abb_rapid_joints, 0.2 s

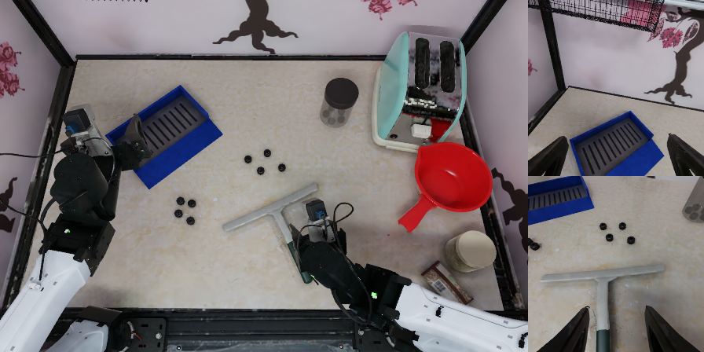R joints 62 59 23 -5 30 28, 211 -96 115, 76 32 -56, 36 -93 -5, 51. L joints -10 61 37 13 -15 -10, 369 279 267, 98 9 -18, 11 -98 14, 93. Camera -1 -4 875, 40 -1 -92, -1 -100 0
T_ROB_R: MoveAbsJ [62.1,59.4,22.9,-4.6,30.5,27.8], vmax, fine, tool0;
T_ROB_R: g_MoveTo 50.7;
T_ROB_L: MoveAbsJ [-10.2,60.8,36.7,12.9,-15.4,-10.4], vmax, fine, tool0;
T_ROB_L: g_MoveTo 93.2;

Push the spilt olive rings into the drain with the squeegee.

T_ROB_R: MoveAbsJ [70.5,64.6,22.2,-1.0,34.2,31.7], vmax, fine, tool0;
T_ROB_R: g_MoveTo 50.3;
